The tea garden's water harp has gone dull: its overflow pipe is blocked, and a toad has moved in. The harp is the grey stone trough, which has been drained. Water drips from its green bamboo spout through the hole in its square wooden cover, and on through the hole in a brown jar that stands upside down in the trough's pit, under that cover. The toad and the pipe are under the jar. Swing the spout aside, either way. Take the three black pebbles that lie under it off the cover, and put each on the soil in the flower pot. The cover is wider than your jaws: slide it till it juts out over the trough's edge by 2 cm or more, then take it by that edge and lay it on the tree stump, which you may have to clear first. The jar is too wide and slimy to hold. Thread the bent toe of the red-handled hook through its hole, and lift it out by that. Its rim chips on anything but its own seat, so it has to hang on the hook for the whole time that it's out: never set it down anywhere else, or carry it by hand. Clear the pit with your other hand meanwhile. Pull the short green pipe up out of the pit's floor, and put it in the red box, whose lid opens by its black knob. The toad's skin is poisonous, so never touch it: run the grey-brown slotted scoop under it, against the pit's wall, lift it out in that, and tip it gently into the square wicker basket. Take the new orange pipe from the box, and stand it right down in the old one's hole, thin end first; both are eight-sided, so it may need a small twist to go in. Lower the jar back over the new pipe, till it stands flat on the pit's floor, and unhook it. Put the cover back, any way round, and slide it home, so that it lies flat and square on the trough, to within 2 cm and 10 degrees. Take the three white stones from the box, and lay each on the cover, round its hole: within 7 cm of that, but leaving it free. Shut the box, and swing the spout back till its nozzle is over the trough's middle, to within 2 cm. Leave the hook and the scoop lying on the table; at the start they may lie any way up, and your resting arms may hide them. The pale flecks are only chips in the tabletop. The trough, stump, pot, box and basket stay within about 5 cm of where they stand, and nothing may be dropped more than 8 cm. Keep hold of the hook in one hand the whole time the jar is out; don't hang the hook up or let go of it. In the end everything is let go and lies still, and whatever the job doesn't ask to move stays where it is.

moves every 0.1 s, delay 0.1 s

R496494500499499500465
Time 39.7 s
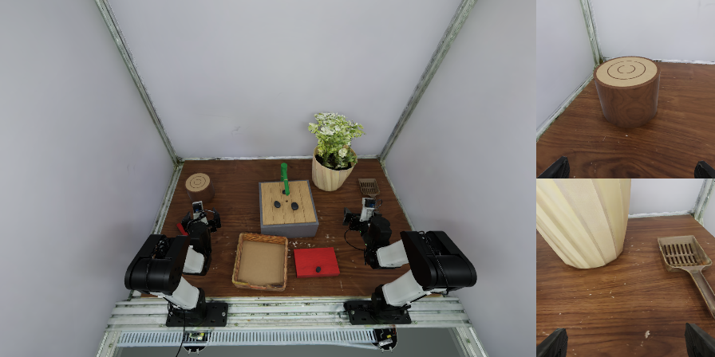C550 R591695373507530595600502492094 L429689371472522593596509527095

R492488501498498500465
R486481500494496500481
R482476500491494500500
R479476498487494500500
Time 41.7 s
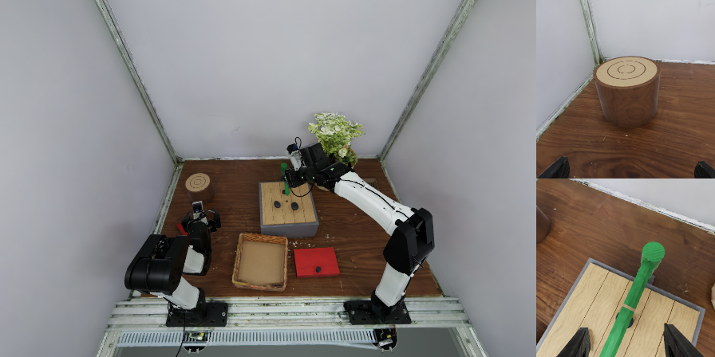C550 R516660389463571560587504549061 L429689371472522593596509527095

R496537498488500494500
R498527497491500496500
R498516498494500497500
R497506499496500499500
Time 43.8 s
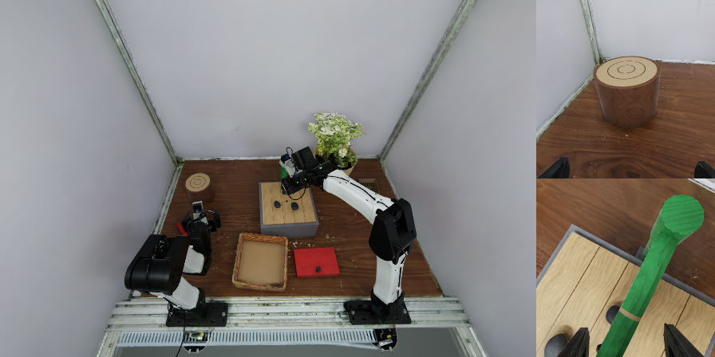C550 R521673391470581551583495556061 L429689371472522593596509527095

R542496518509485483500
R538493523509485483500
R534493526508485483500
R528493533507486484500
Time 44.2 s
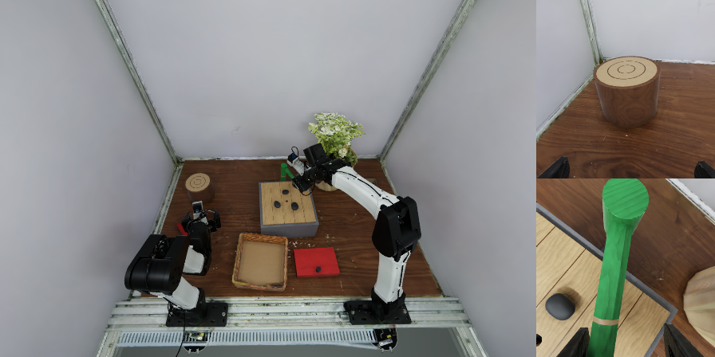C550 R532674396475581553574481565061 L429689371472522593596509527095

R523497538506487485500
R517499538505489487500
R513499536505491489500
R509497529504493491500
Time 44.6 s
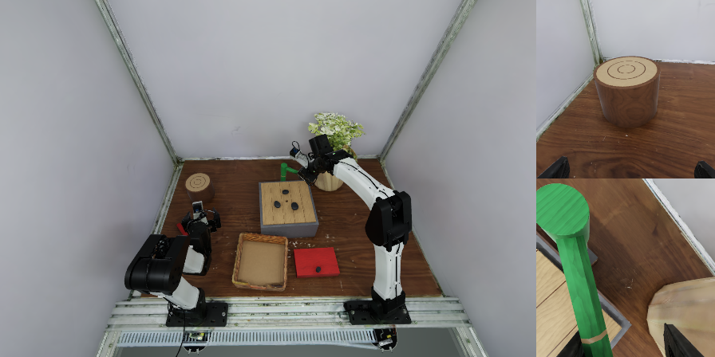C550 R538673409478580555562468572061 L429689371472522593596509527095

R507496523504494493500
R505497514503496495500
R505497508502498497500
R504497506
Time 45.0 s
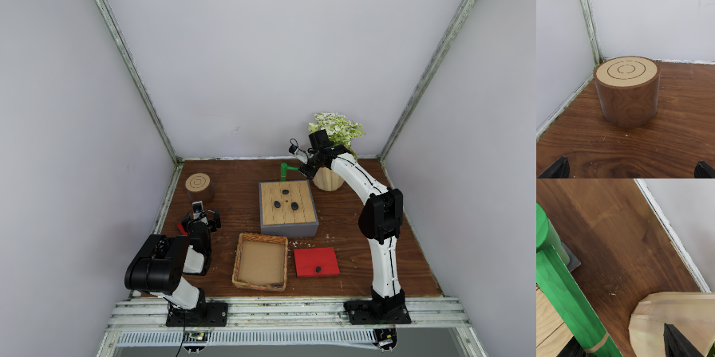C550 R538673414479580556556463574061 L429689371472522593596509527095

R504497506
R504498505
R504498505
R504498505
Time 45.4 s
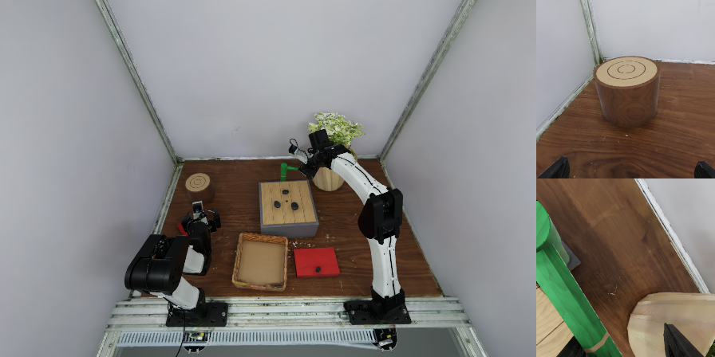C550 R538673414479580556555463575061 L429689371472522593596509527095

R504498505
R504498505
R504498505
R504498505
R504498505
R504498505
R504498504
R503498502
R502498501
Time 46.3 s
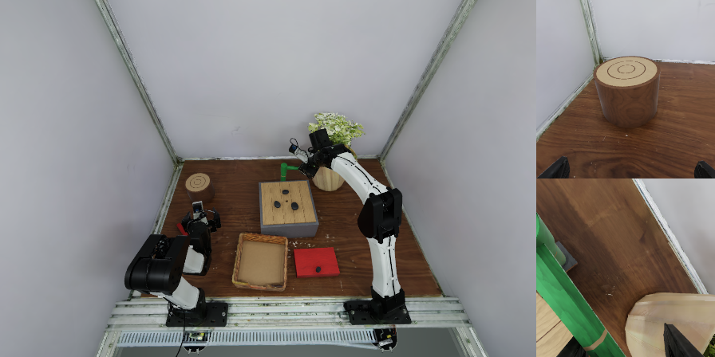C550 R539673415479580556555462574061 L429689371472522593596509527095

R501498501
R501498501
R501498501
R501498501
R501498501
R501498501
R501498501
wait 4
R500489499499501500500
R501478497
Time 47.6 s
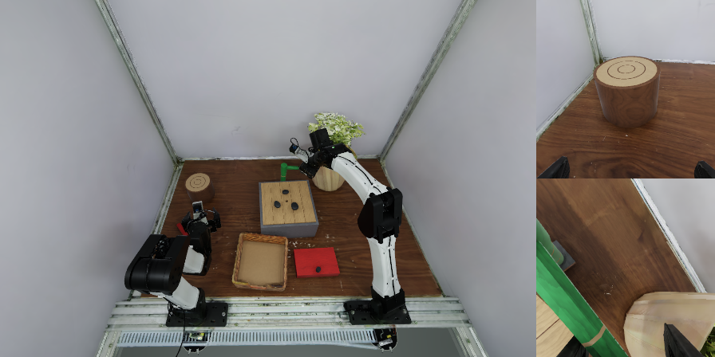C550 R539672415480580556556462574061 L429689371472522593596509527095

R497468491498507504500
R493465482498513507500
R487480472497520512500
R484496463495524516500
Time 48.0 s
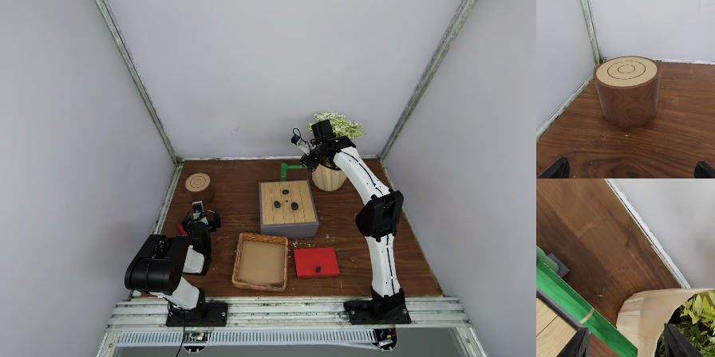C550 R540662416482578560563462568061 L429689371472522593596509527095

R477503445495528520500
R473497439498531523500
R471495431500534525500
R468496429501535527500
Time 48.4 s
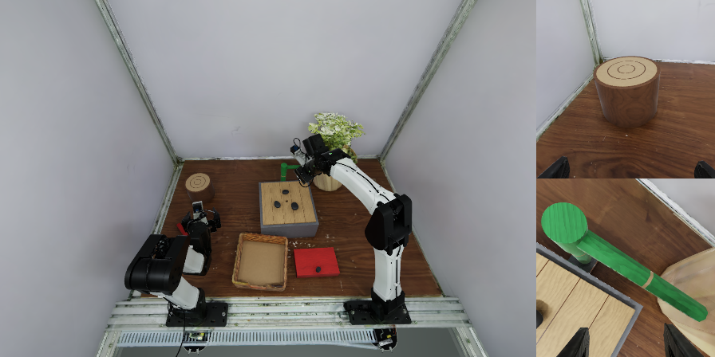C550 R534669399487582556582477552061 L429689371472522593596509527095

R470507428500528524500
R472516430498522521500
R484525452498513513500
R493529473499507507500
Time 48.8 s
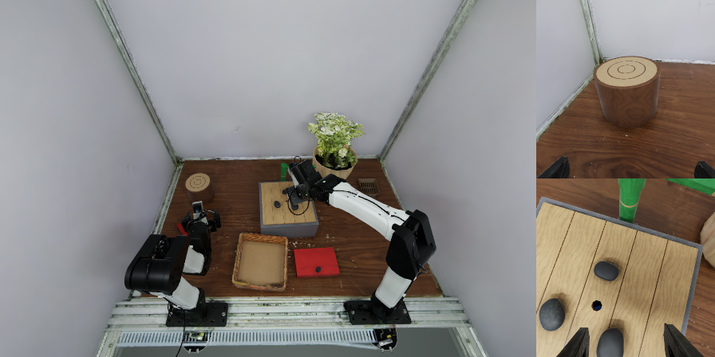C550 R524674375486581557594493533061 L429689371472522593596509527095

R499524490501504504500
R501518496502503502500
R499510497502502502500
R499508497
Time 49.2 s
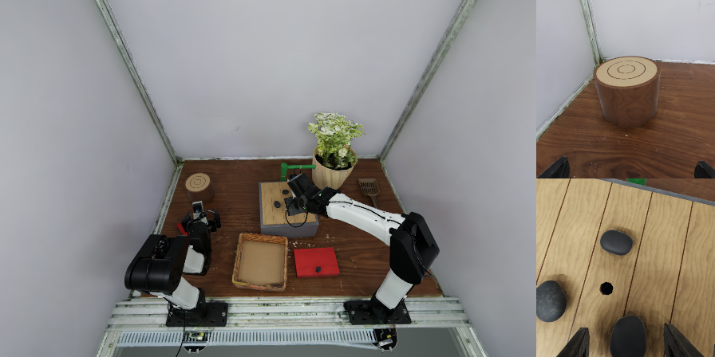C550 R523682372486581557596497529061 L429689371472522593596509527095

R500508495
R501508493
R501508492
R502508492
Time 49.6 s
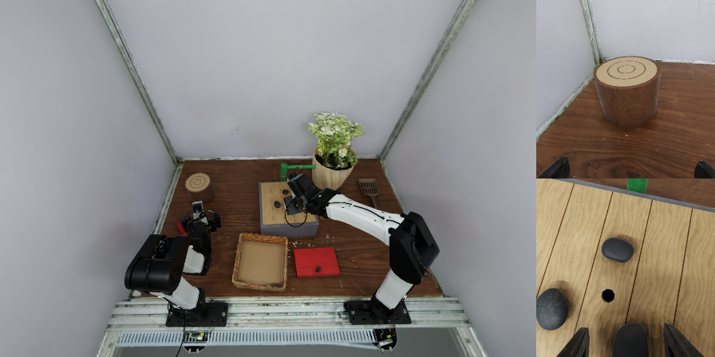C550 R523682372485580558596498528061 L429689371472522593596509527095

R502509492
R502509491
R502509491
R502509491
R503509491
R503509491
R502509491
R502509491
R502509491
R503509491
R502509491
R503507492
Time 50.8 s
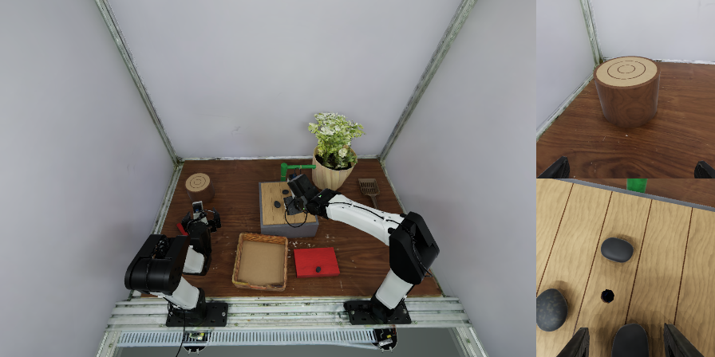C550 R523683372486580558596497528061 L429689371472522593596509527095

R502504494
R502504494
R502504494
R502504494
R502504494
R502502495
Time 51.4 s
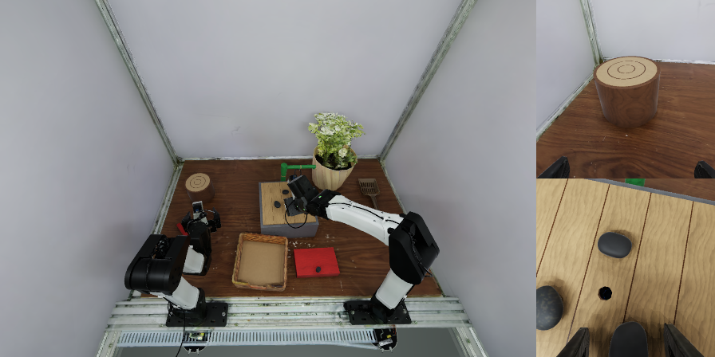C550 R524685371486581557596497527061 L429689371472522593596509527095

R500499497
R500498498
R500498498
R500498498
R500498498
R500498498
R500498498
R500498498
R500498498
R499498498
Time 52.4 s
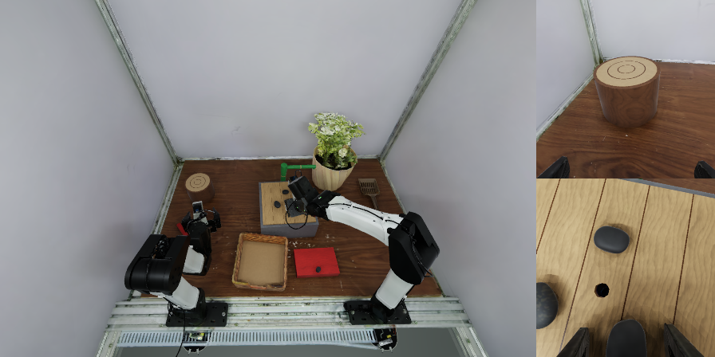C550 R524685371487581557596497527061 L429689371472522593596509527095

R499498498
R500498499
R500498499
R501498499
R500498499500500501460
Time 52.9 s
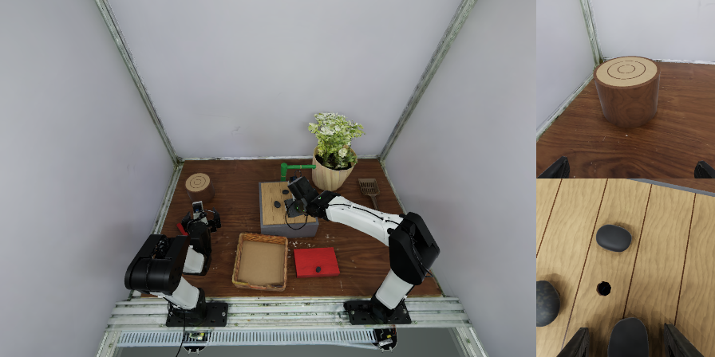C550 R524685371486581557596497527061 L429689371472522593596509527095

R500498499500500501460
R500498500500500501465
R500498500500500500480
R499498500500500501480
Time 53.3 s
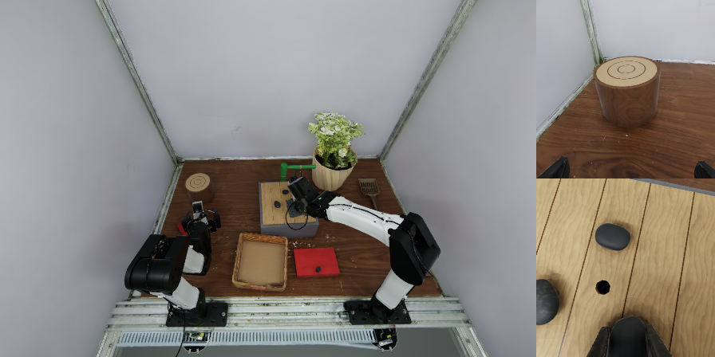C550 R524685371486581557596497527028 L429689371472522593596509527095

R500498500500500501480
R500486500500499500490
R500474500
R508455520510498501490
R515437542521497504490
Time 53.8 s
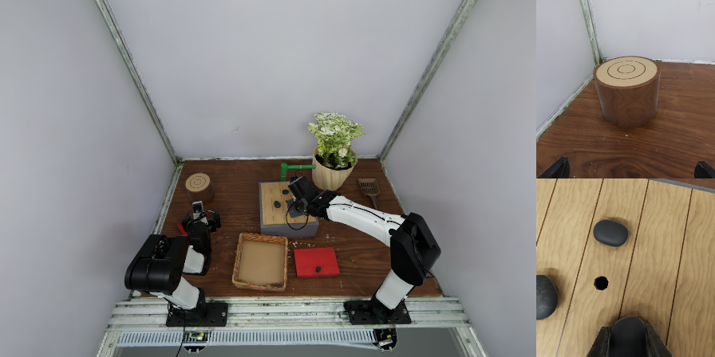C550 R524682370487581557596496528028 L429689371472522593596509527095

R530435559530497503490
R540437572537499502490
R544445572538500498490
R545453568537501495490
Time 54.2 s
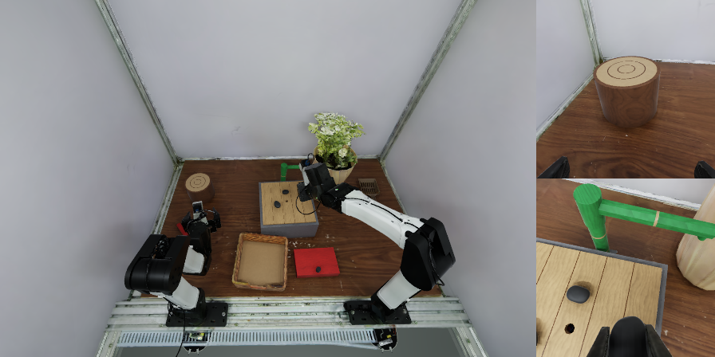C550 R537668388486562577597492525028 L429689371472522593596509527095

R546455565536502492490
R547457564535503491490
R541477558526503492490
R534498553516503493490
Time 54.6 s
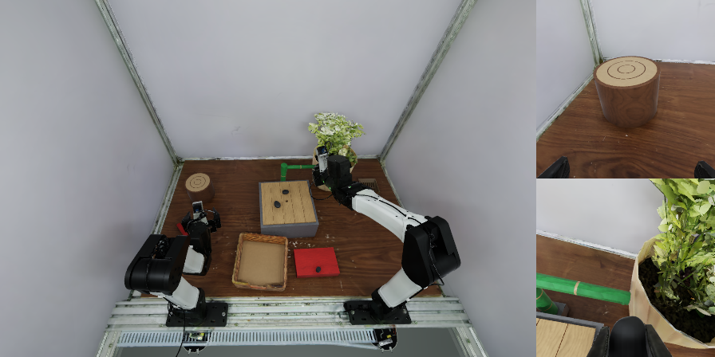C550 R551659404493540591597481516028 L429689371472522593596509527095

R524515546508501495490
R518518542504500497490
R509507535505498500490
R504496529507497501490
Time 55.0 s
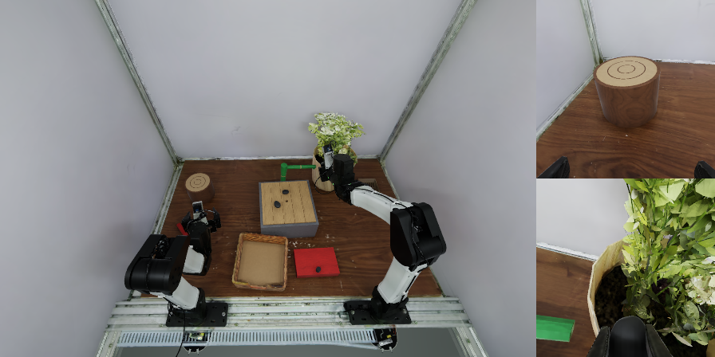C550 R561667417500536593596474510028 L429689371472522593596509527095

R501497521505497501490
R500499518504497500490
R500499515503498500490
R500499513503498500490
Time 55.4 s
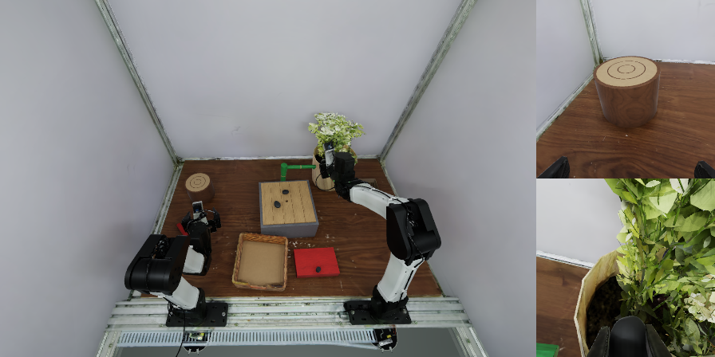C550 R562667420499534594596475511028 L429689371472522593596509527095

R500500512503498500490
R500500511502498500490
R500500511
R500500511
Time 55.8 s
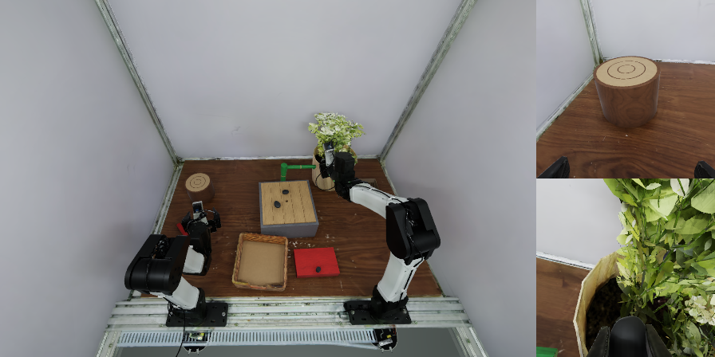C550 R561667420498534594596475511028 L429689371472522593596509527095

R500500511
R500500511
R500500511
R500500511
R500500508
R500500504
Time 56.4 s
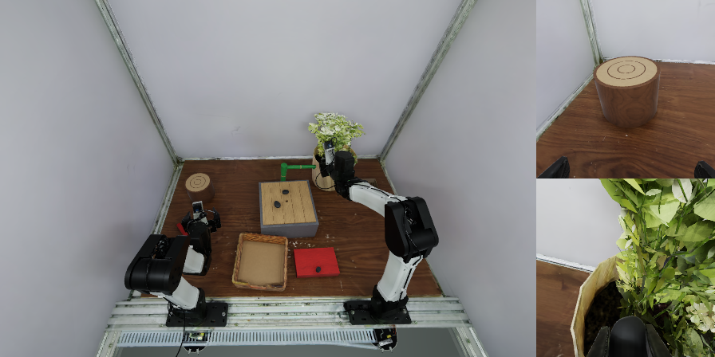C550 R561667422497533594596475511028 L429689371472522593596509527095

R500500502
hold
hold
hold
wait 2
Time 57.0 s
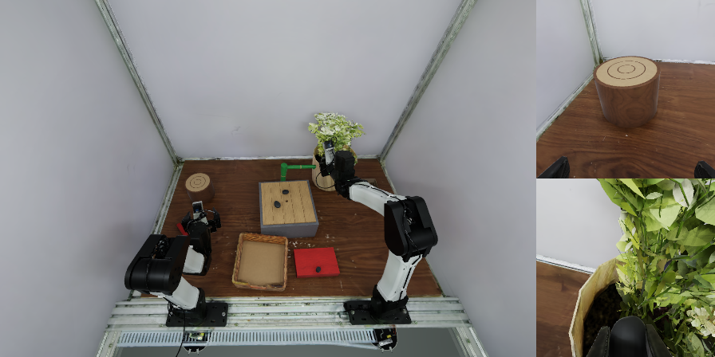C550 R561667423497532595596475512028 L429689371472522593596509527095

hold
hold
hold
R500501500500500500522
R500501500500500500522
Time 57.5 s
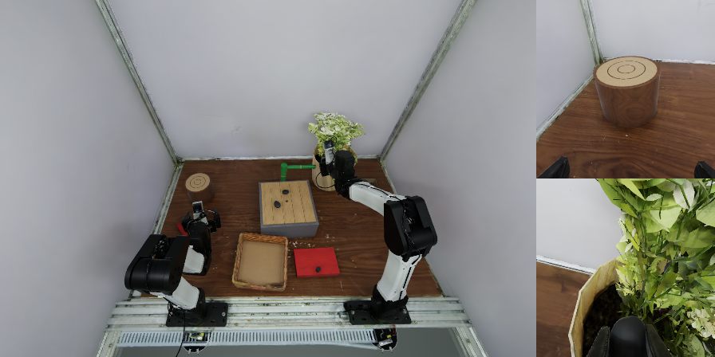C550 R561667423497532595596475512031 L429689371472522593596509527095

R500501500500500500519
R499503499
R499503499
R499503499
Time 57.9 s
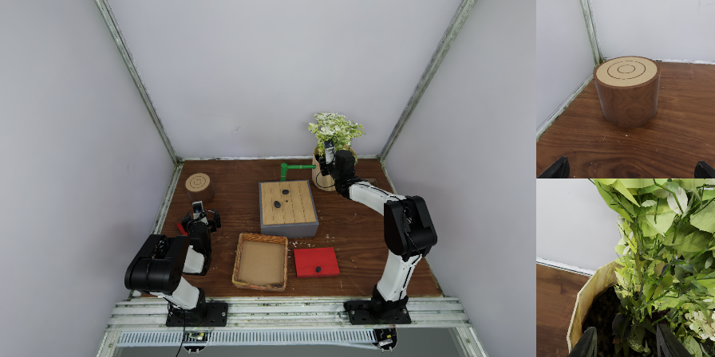C550 R562666423497531595596475511049 L429689371472522593596509527095

R494500487498501500500
R489496476
R480498457492501501500
R472500441487500502500
R459507434479498505500
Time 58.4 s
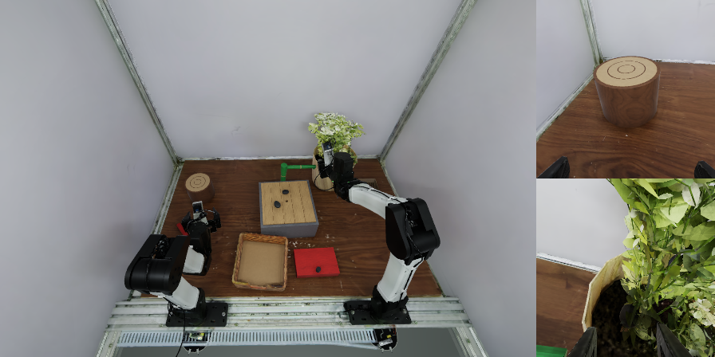C550 R556666415496536593596475514049 L429689371472522593596509527095

R452514434474497507500
R449521436471497507500
R449521438470497506500
R450515439472499504500
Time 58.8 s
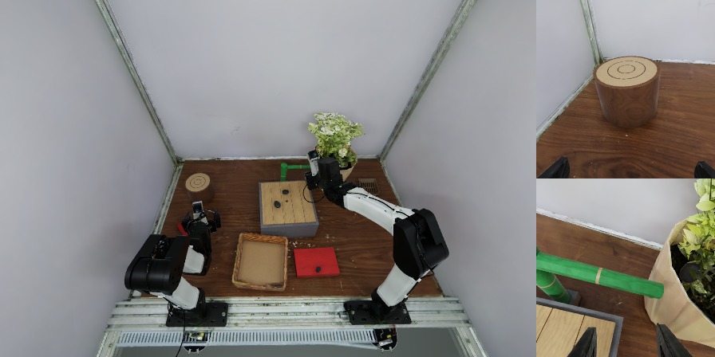C550 R538670397486557581595485527049 L429689371472522593596509527095

R451512440473499502500
R449514442474499500500
R449520445474500498500
R452526454478499497500
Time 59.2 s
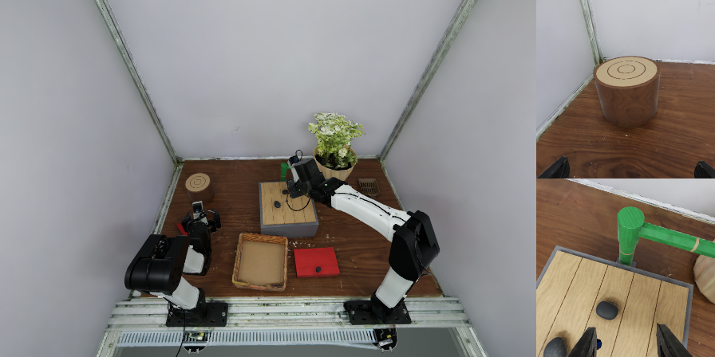C550 R520668384479570569594494534049 L429689371472522593596509527095

R456527463483498497500
R476531475489500497500
R492533484493501497500
R503529490496502498500
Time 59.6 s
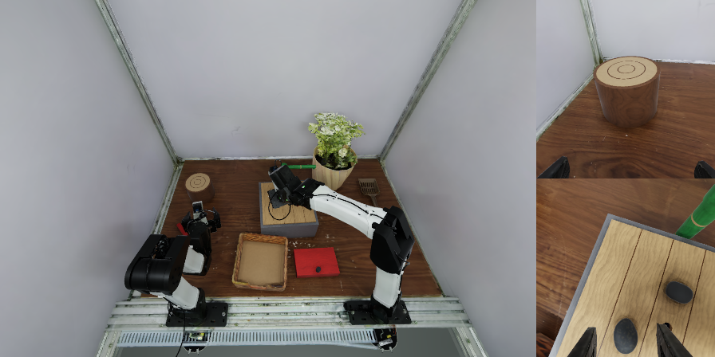C550 R505675375478579557592498539049 L429689371472522593596509527095

R505526492497502498500
R503520495
R502515496
R502512496
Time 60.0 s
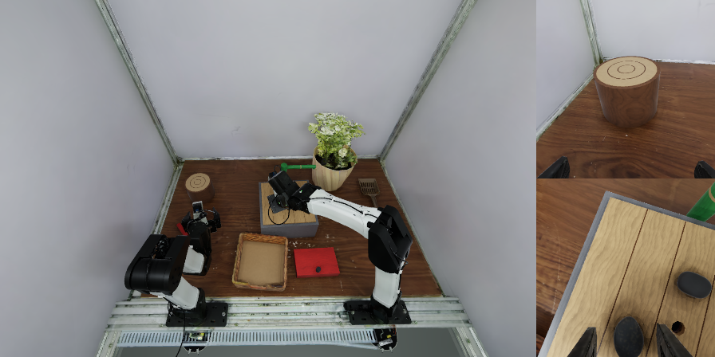C550 R505681374479580556592498538049 L429689371472522593596509527095

R503510495
R503509495
R504509494
R505509494
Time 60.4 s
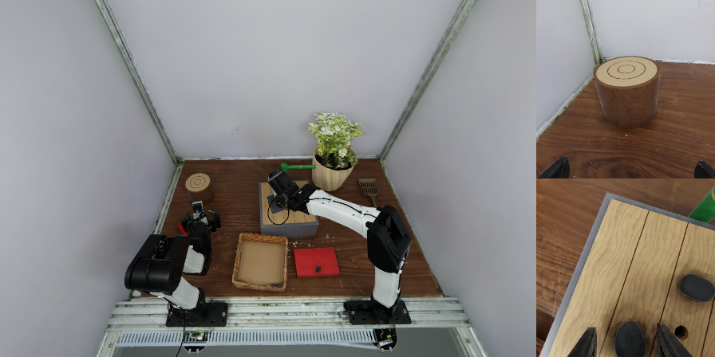C550 R505682374479580556592498538049 L429689371472522593596509527095

R505509494
R505509493
R505510493
R505510493
R505509493
R505509494
R505508494
R505508494
R504508493
R504508493
R505508494
R505508494
R505508494
R504509493
R504508494
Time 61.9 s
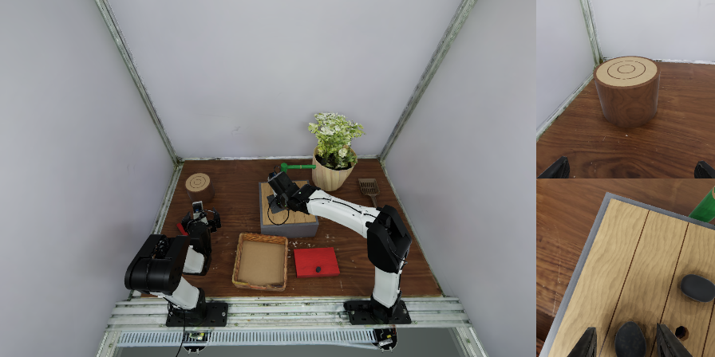C550 R505682374479580556593498538049 L429689371472522593596509527095

R505507495
R505506496
R504506495
R504506495
R504506495
R505506495
R505506496
R505506496
R504505496
R504505495
R504505495
R504505495
R504505496
R505505496
R504505496
R504504496
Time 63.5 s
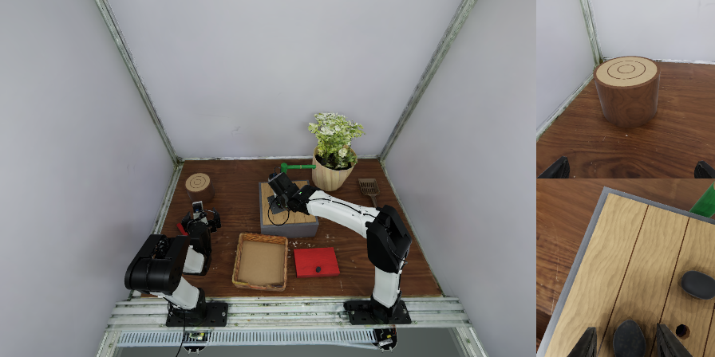C550 R506683374479580556593498538049 L429689371472522593596509527095

R504504497
R504503497
R503503497
R503503497
R503503497
R503503497
R504503497
R503503497
R503502498
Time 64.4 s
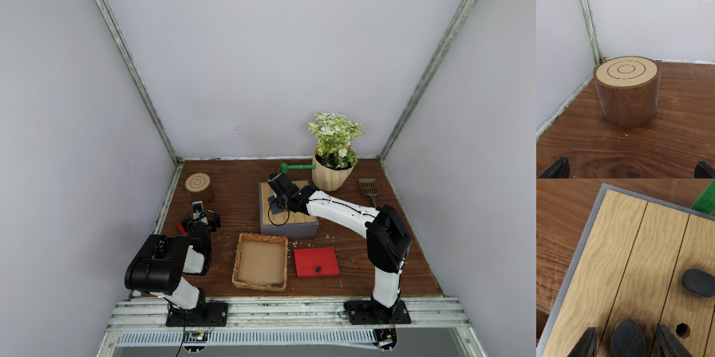C550 R506684373480581555593498537049 L429689371472522593596509527095

R503501498
R502501498
R502501498
R502500498
R502500498
R502500498
R502500498
R502500498
R502500498
R502500498
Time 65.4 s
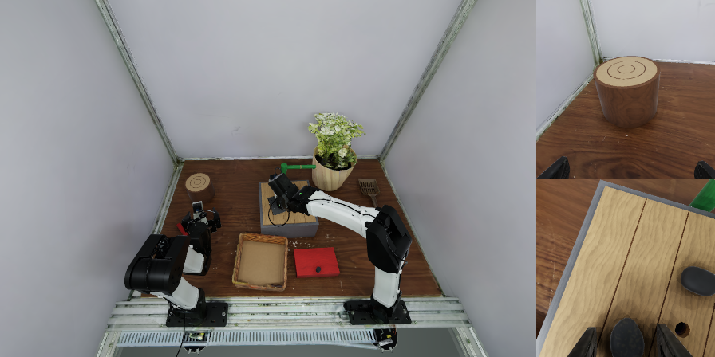C550 R506684373481581555593497537049 L429689371472522593596509527095

hold
hold
hold
hold
R500498499501499500460
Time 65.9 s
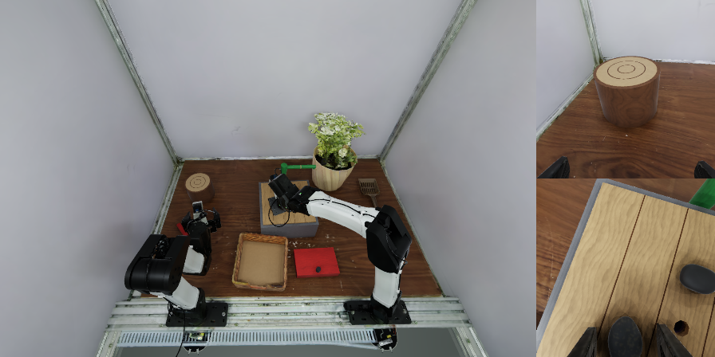C550 R507685373481581555593497537049 L429689371472522593596509527095

R499498499501499501460
R499497500501499501476
R499497500500500501483
R499497500500500501483
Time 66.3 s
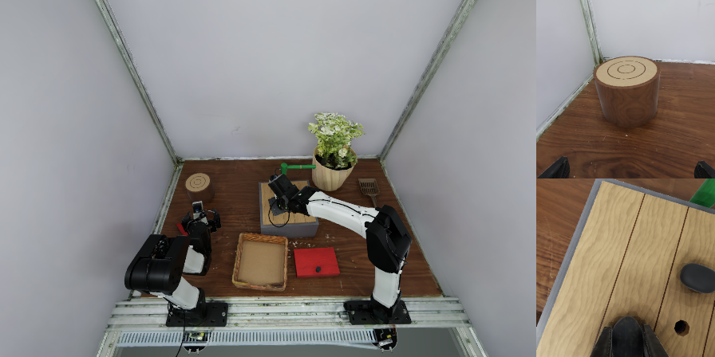C550 R507685373481581555593497537025 L429689371472522593596509527095

R499497500500499501483
R500485499
R500473499500499500490
R513456514508502504490
R524440531516504509490
R543439542524508511490
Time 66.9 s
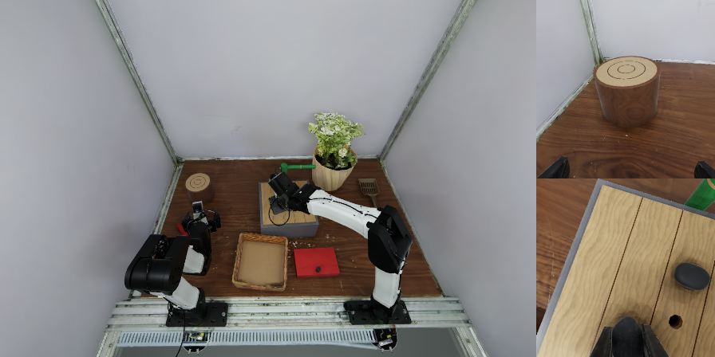C550 R508681373482581555593496536025 L429689371472522593596509527095

R559440551529511512490
R565448551530512511490
R563451550530512509490
R563450549531512508490
